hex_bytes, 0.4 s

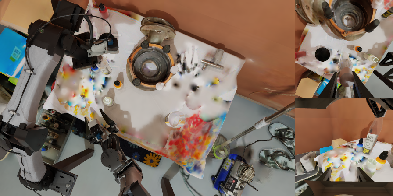R -185 901 26, -50 14 85, 86 -1 51, 58. L -158 795 210, 35 94 1, 11 -4 -99, 32. Camera 972, 1 100 10, 100 -1 0

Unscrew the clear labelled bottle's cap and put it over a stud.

8008008008008008005C28037F97F88037FD7FED59
